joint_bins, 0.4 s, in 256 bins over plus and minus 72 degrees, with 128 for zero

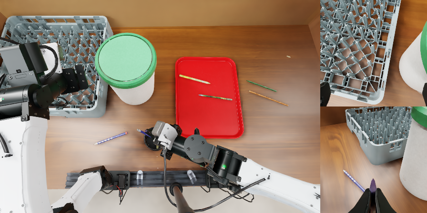R joints 63 57 28 10 1 -1, 155 63 225, 42 85 -33, 90 -44 0, 7. L joints 12 72 78 -56 -1 2, 323 313 297, 63 13 -77, 19 -98 -1, 93. Camera 63 30 785, 31 0 -95, -2 -100 0

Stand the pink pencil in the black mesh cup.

128 131 115 145 129 129 0 128 128 128 128 128 128 255
